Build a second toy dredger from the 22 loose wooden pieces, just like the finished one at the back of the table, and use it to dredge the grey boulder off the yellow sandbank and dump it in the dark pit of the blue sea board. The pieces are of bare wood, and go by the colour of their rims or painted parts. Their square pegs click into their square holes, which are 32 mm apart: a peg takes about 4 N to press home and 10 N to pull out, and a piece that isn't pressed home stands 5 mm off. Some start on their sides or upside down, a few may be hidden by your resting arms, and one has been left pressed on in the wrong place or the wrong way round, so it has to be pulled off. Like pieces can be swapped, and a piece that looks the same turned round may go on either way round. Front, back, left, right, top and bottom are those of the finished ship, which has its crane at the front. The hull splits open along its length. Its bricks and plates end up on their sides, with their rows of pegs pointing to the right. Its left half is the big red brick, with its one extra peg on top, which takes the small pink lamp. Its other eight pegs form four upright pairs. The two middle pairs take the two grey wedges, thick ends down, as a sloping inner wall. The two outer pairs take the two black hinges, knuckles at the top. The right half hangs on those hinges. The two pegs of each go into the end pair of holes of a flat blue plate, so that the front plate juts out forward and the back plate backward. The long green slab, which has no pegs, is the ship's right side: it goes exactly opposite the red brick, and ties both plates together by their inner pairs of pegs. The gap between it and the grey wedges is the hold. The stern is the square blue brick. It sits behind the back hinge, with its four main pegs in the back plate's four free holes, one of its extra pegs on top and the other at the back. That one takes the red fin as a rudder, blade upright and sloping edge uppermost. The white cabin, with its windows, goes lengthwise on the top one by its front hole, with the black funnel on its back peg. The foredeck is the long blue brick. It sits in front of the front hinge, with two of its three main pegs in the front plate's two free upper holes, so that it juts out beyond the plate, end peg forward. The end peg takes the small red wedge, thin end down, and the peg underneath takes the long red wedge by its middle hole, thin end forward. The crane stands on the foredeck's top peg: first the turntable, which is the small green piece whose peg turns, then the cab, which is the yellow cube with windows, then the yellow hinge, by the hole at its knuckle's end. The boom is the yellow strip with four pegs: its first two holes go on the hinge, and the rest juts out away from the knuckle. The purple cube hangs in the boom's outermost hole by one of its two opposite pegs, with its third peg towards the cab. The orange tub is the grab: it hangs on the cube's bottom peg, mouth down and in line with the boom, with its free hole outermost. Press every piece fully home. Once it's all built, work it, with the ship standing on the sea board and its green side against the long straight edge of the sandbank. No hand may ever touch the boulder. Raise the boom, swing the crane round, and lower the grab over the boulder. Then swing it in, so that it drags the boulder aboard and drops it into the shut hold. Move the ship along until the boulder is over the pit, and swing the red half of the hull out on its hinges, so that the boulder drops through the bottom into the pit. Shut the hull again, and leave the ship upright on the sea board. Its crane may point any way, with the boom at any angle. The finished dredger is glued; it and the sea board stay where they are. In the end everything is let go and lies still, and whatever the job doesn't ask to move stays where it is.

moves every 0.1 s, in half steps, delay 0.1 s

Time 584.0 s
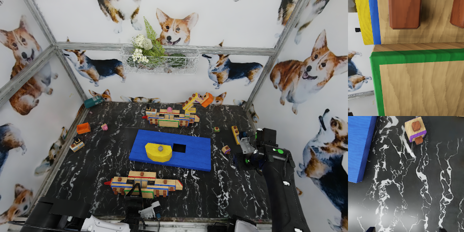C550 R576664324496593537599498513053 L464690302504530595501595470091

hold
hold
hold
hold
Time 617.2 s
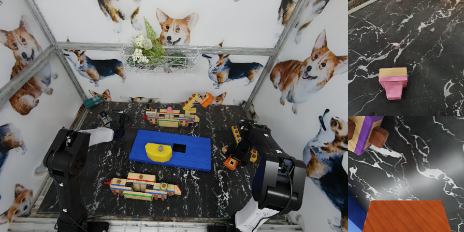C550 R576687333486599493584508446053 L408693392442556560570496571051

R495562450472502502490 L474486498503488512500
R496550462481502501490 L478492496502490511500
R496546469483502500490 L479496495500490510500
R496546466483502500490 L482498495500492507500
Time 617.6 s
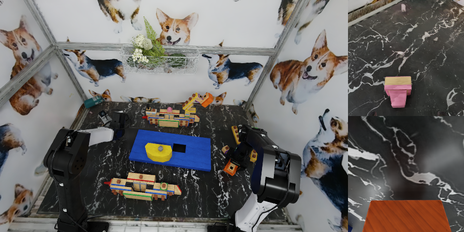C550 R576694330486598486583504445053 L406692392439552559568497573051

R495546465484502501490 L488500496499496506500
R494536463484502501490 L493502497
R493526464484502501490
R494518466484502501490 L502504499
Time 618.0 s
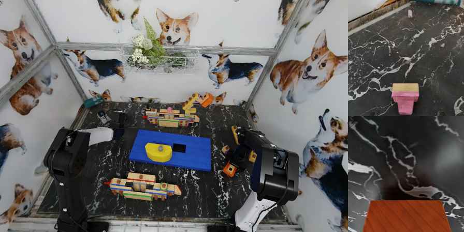C550 R576698330486598486583504445053 L404691392436550558566499575051

R493518461482502502490 L502504499
R492518460479502502490 L502504499
R492518460479502502490 L502504499
R491514462482500502490 L502504499
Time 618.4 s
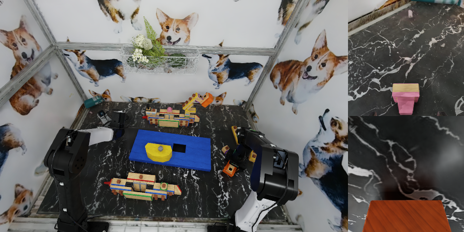C550 R576699330486598485583503444053 L404691392435550558566499575051

R494506470487500502490 L502504499
R494504473488500501490 L502504499
R495504475489500502490 L503504498
R494504477489500502490 L503504498
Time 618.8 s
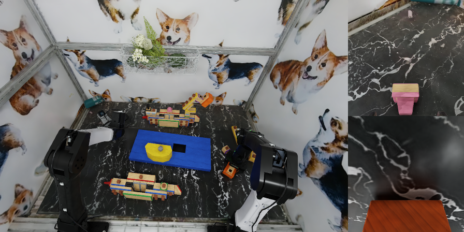C550 R576700328486598483583502444053 L404691392435550558566499575051

R494504480491500501490 L502504499
R497502488 L502504499
R499502496 L502504499
R499500496 L502504499
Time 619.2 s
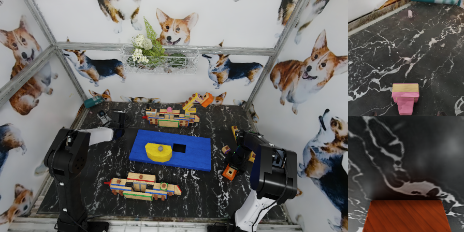C550 R576700326486597480583500444053 L404691392436550558566499575051

R499500496
R499502496
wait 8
R499500498498500501523 L490514507
R498500497498500501523 L480526513
R499500498498500501521 L480526513
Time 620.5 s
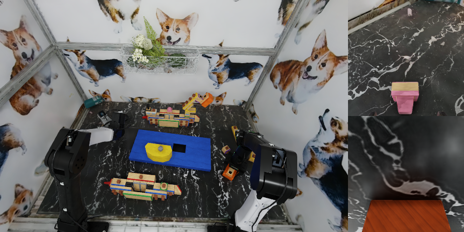C550 R575701325485596478583500444063 L404693392436551558567499575051

R502494513507500500500 L475522517
R504492524512500497500 L480510521
R504492524512500497500 L482508524
R506492523512500497500 L484506523
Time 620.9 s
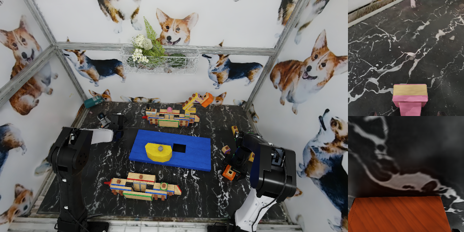C550 R575701323485595474583498444074 L401698393436552556566501575051

R505492521511498498500 L488496522506500498500
R505490521511498498500 L490490524507500500500
R504490517509498499500 L489488527509500499500
R502492511 L487492528509500499500
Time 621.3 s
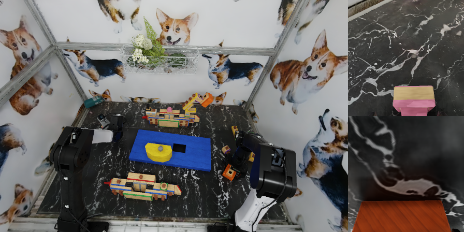C550 R575701325485596477583499444074 L399701394436552556567502575051

R501496504 L486494526507500500500
L488490522507500500500
L495484521507500500500
L495484518
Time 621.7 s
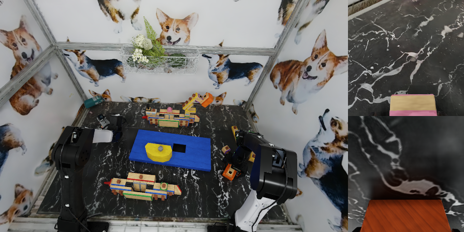C550 R575700326486597479583500444074 L398703395436552556567501575051

L497484517
L496484515
L496484515
L495486513
L497490509
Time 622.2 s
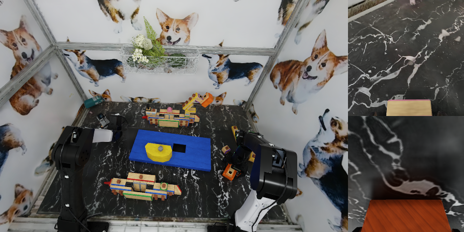C550 R576700326486597479583500444074 L398702397436551557567500575051

L498496504
hold
hold
hold
L500500500500500500460
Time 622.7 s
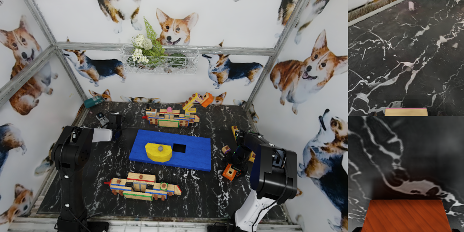C550 R576700326486597479583500444074 L397701398436551558567499575051

L502500499500500500460
L500500500500500500468
L500500500500500500470
L502500499500500500470
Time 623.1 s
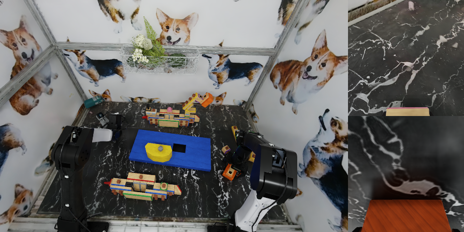C550 R576700326486597479583500444074 L397701398436551558567499575031

L500500500500500500470
R504468502 L500468500
R507436507 L502438499
R509400520504490499500 L502414474493500476490
R510378525510478500500 L505390451491500451490
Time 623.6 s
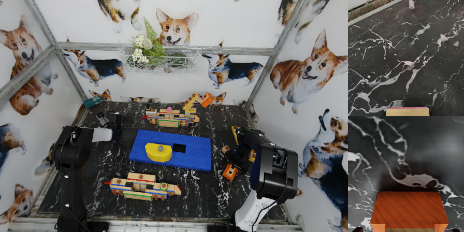C550 R576695328486597480583501445074 L397700397436553557567501574031

R507370539521444498500 L514420406482492420490
R503370551529414497500 L527470368469484398490
R499420566530386494500 L552530330453476387490
R494466581528370491500 L574562305441470383490
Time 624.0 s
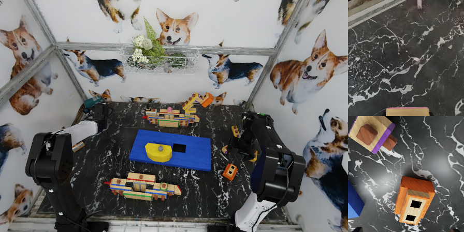C550 R578676339491599492595506469074 L397686388457573552561481577031

R494530584518374490477 L593554290434458385490
R497574592510384491477 L603528288434450388490
R500584579508410490487 L602512308436444398490
R501568569509430492500 L598508323436444408490
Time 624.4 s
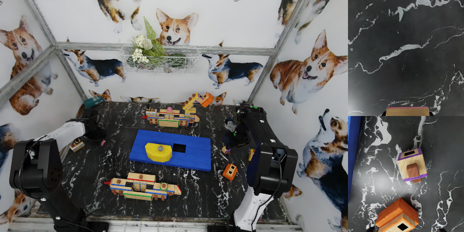C550 R577678349497600496596504527053 L407693362497597524533479592031

R502532549513456494500 L581520363446454430490
R502514535511474495500 L564526394455464448490
R502506525508486497500 L545524431472478469490
R501506519506492498500 L530524455479486480490
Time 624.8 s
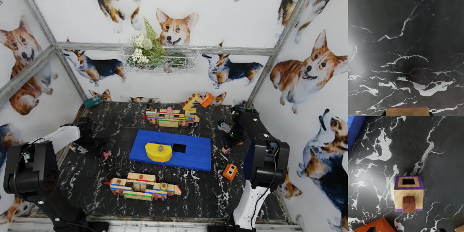C550 R578684354500600498588501548052 L415696347524597505509493599031

R500506514504496499500 L520526465485490488490
R499508513 L514528471487494492490
R500508510 L511518473488494493490
R498508508 L510510476489496495490
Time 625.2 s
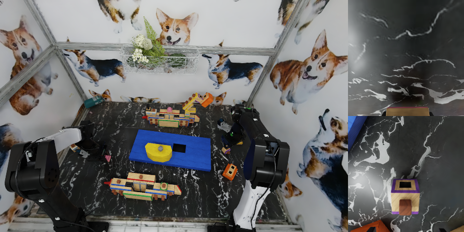C550 R578684356500600500587500550052 L417700345529596502506496600031

R499504506 L509504474489496495490
L510502472489496495490
L510502472489496495490
L510502472488496493490
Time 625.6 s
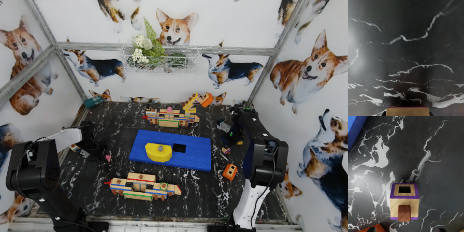C550 R578685357500600500587500550052 L417700345529596503505495600031

L510502472489496495490
L508502473489498495490
L508500476491498497490
L506500477492500498490
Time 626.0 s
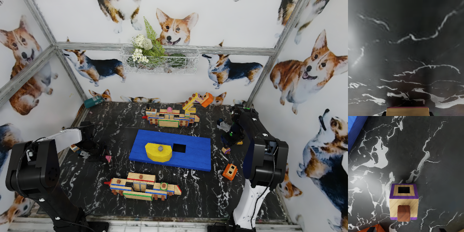C550 R578685357501600500587499550052 L417700345530595503503496600031

L506500477492500498490
L502500482493500500490
L501500487
R499520496 L494498509504500502490
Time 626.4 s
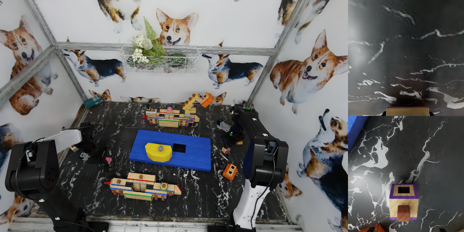C550 R578685357501600500587499550052 L418700342532595500502499600031

R498536494 L490498524509500503490
R499538491 L491498526509502503490
R498542494 L493498526509502503523
R499540498 L493498526509502503523
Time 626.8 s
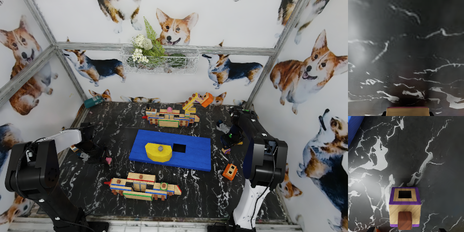C550 R578688356500600500587500550052 L418700342532595499502500600031

R498542497 L493498526509502503520
R498542494 L492498527511502505500
R498534494 L493498529511502505500
R498530494 L492498527511502505500
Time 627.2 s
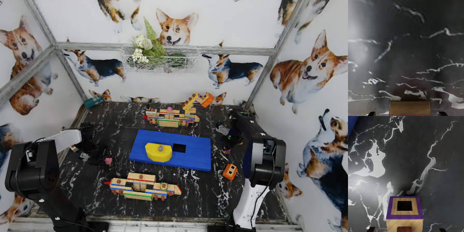C550 R578692357500600501587499550052 L418700342532595499502500600052

R498530494 L493496526509502503500
R499532491 L496498522508500502500
R499534491 L497498514
R498528489 L499500506
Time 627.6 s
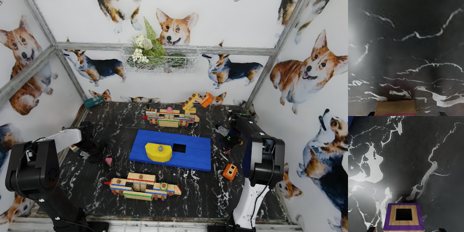C550 R578695357501600501587499550052 L418700345531595503503496600052

R498522489
R498516489
R499514488
R499514488
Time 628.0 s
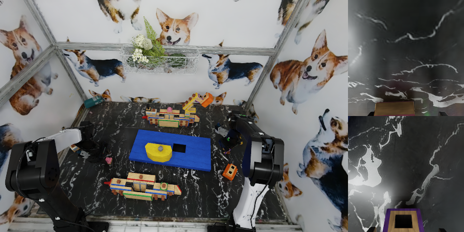C550 R578696357501600501587499550052 L417700345531595503503496600052

R498514487
R498512489
R498508494
R501504497
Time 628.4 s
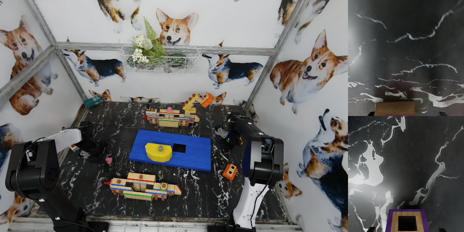C550 R578697356500600500587500550052 L417700345531595503503496600052

hold
hold
hold
hold
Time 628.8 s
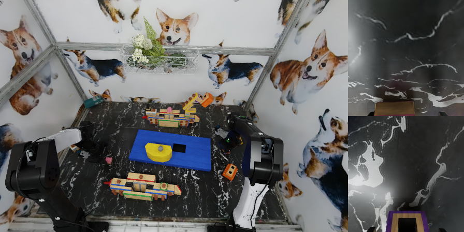C550 R578698356500600500587500550052 L417700345531595503503496600052

R500500500500502500460
R500500500500502500460
R500500500500502500467
R500500500500500500470
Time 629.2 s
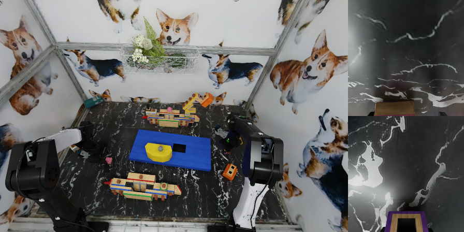C550 R578698356501600500587499550032 L417700345531595503503496600052

R500500500500500500470
R500500500500500500470
R500470500 L494474499
R499442498 L491450497
R498414472500528500490 L486420493499500506500
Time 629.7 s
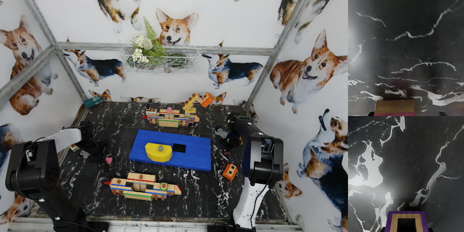C550 R578697356500600499587500549031 L417699346531595503503496600052

R497394449504556499490 L483400482496500512500
R493396411504588499490 L495424472494500531500
R490410386504610499490 L510462464491498547500
R490442374501622502490 L516496460489496548500
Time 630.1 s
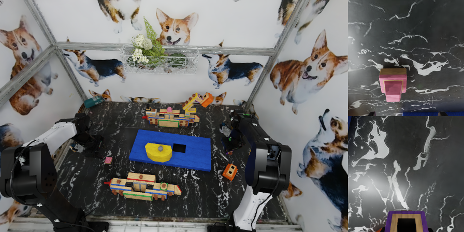C550 R576686348501600500597499525031 L416688347522597504504495600052

R490466374499628503490 L510510469492492542500
R492488392501620502490 L489506476496488529500
R492496409503610501490 L480498485501488519500
R494508448506576501490 L483496490501492512500
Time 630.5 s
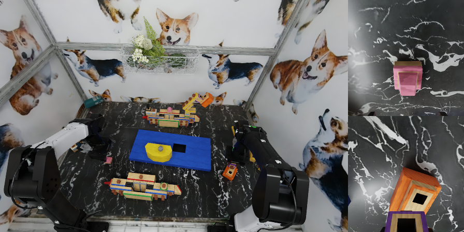C550 R574683327501600497595498469031 L420689343505600499507501600052

R498518479507550500490 L489494491502494506500
R502512503510528500490 L493494490502494506500
R504500509510516500490 L496494491502494503500
R503490512510508500490 L494494492
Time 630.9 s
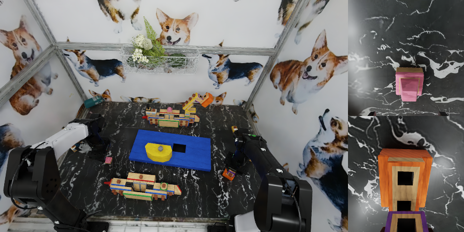C550 R573686322501600495584497446031 L418689343502600499504501600052

R504488509510504500490 L497496495
R503488508507504500490
R503488505507502500490
R502488503506502501490
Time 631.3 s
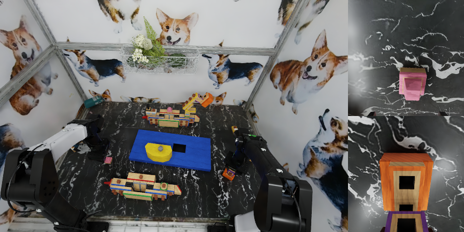C550 R573687322500600497583498445031 L418688342501600500503500600052

R501490504
R501494504
hold
hold
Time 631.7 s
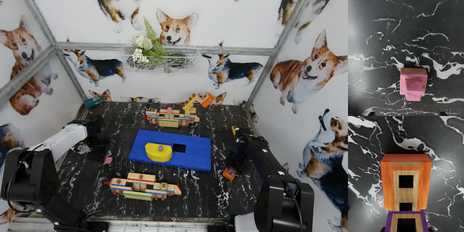C550 R573685323500600499583499444031 L418688342501600500503500600052

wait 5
R501502502502500499490 L503518508500506500500
R502506499 L506534513500512500500
R502508499 L506534513500512500500
R502510496 L506544508497510499500
R501510494 L504546507497506499500
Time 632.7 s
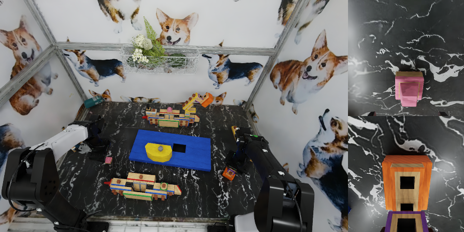C550 R573685323500600500583500444031 L418691343501600502505498600052

R500512493 L505546504496506501500
R499512491 L505542504
R499514491 L505534504
R498514489 L504530502
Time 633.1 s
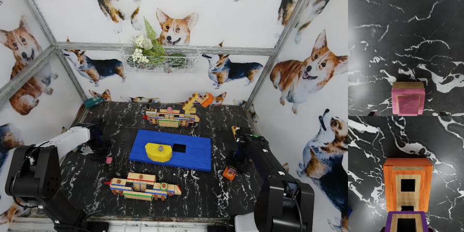C550 R573685324500600501583500444031 L418695343501600501506499600052

R498512489 L504532502
R497512488 L504534499
R497512488 L504536499
R498510489 L504530499
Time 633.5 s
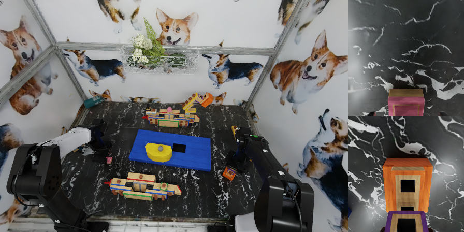C550 R573686323500600500583500443031 L418698344501600502506498600052

R499504496 L504522499
L504518499
L505516497
L504516495
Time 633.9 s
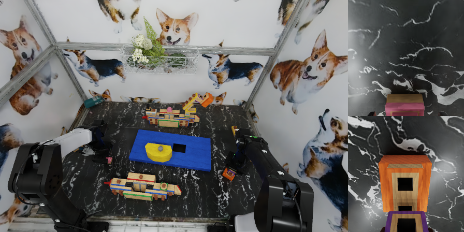C550 R573687323500600499582500443031 L418699344501600502506498600052

L504516495
L502514496
L501508497
hold
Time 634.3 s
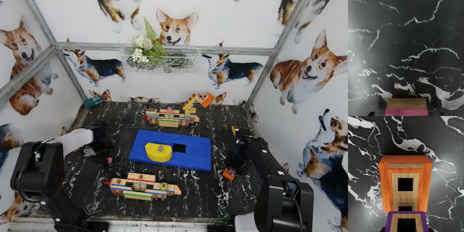C550 R573687323500600499582500443032 L418701343501600500507500600052

hold
hold
R500502500502498499490 L500500500500500500460
R501502502 L500500500502498499460
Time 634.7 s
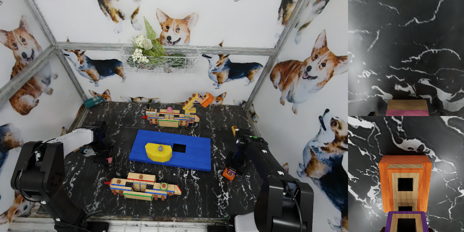C550 R573687323500600499582500443032 L418701343501600500508500600043

L500500500502498499467
L500500500500498500470
L500500500500498500470
L500500500500500500470
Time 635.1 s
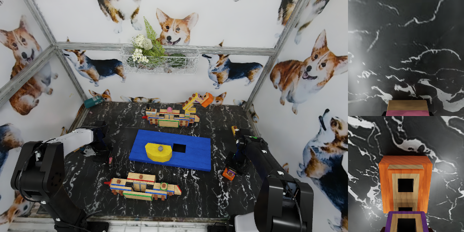C550 R573687323500600500583500444032 L418701343501600500508500600031

hold
hold
hold
hold
R501502502
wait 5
R501508497497500499490
R502516496493500500490
R501518494491500501490
